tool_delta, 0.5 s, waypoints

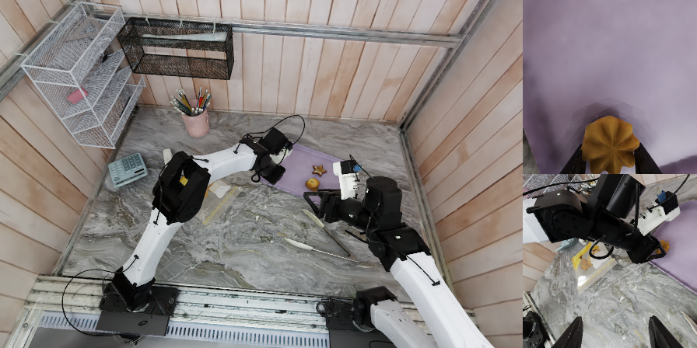R 151 622 353, -65 42 64, 75 52 42, 54. L 61 819 545, 29 91 29, 74 -2 -68, 39. Camera 842, 2 83 56, 100 -2 0

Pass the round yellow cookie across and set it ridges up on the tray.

R500500500500500500499 L501495508503500501514
